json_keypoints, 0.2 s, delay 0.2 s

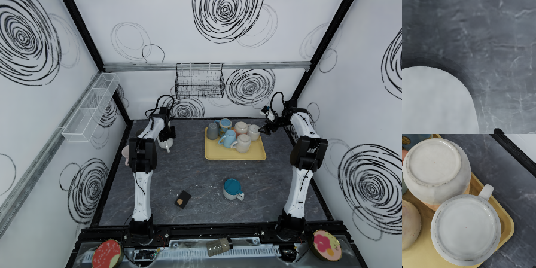R 548 -336 138, 44 49 -75, 76 -65 2, 94. L 532 245 60, 28 -10 -95, 12 -98 14, 40. Camera -131 69 875, 65 -2 -76, -3 -100 0
{"right": {"points": [495.7, -394.5, 228.1, 505.1, -298.6, 136.6, 591.5, -373.1, 138.5]}, "left": {"points": [497.8, 256.3, 174.4, 535.1, 215.2, 63.8, 528.0, 274.0, 55.8]}}

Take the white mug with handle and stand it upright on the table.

{"right": {"points": [517.5, -371.7, 179.0, 526.4, -277.3, 85.8, 611.2, -354.3, 86.3]}, "left": {"points": [502.2, 255.4, 203.7, 542.7, 214.1, 94.4, 535.8, 273.2, 86.0]}}
